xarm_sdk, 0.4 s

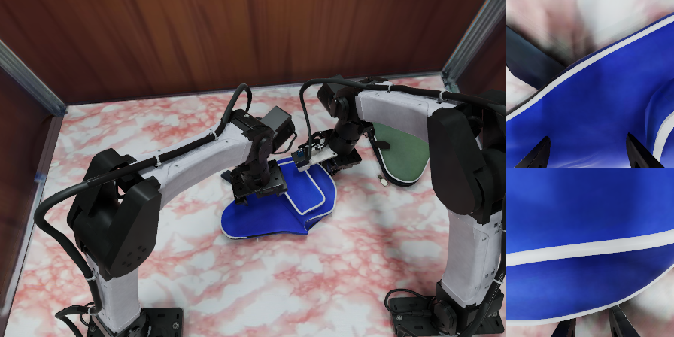R 340 -137 15, -12 19 -97, 95 31 -5, 28. L 261 33 49, -11 -6 -99, 21 -98 4, 69. Camera 0 2 729, 44 6 -89, -3 -100 -9
right.set_servo_cartesian([340.4, -136.7, 15.0, -176.8, -12.6, 107.4])
right.set_gripper_position(259)
left.set_servo_cartesian([260.5, 32.6, 49.0, 177.9, 6.7, 12.2])
left.set_gripper_position(638)

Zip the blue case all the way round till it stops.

right.set_servo_cartesian([372.1, -100.1, 23.0, -179.7, -11.6, 121.0])
right.set_gripper_position(257)
left.set_servo_cartesian([251.1, 38.2, 35.0, 180.3, 8.8, 12.0])
left.set_gripper_position(644)
